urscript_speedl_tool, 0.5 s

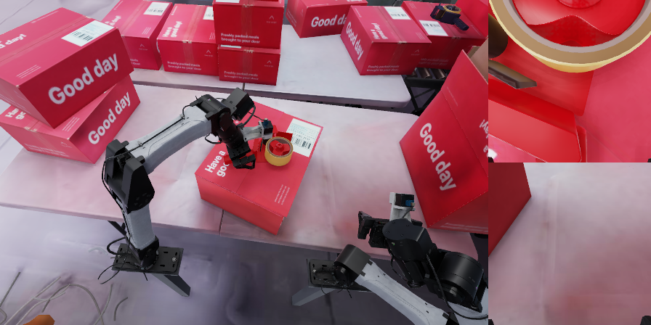R 385 630 266, 9 54 83, 100 -2 -9, 95. L 29 646 481, 42 90 10, 25 -1 -97, 95. Camera 864, 2 82 57, 100 -3 0

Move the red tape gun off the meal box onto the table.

speedl(in_tool([0.000, 0.000, 0.000, 0.00, 0.00, 0.00]), a=5) # right
rq_move(0) # right
speedl(in_tool([0.000, 0.001, 0.008, 0.00, 0.00, 0.00]), a=5) # left
rq_move(0) # left
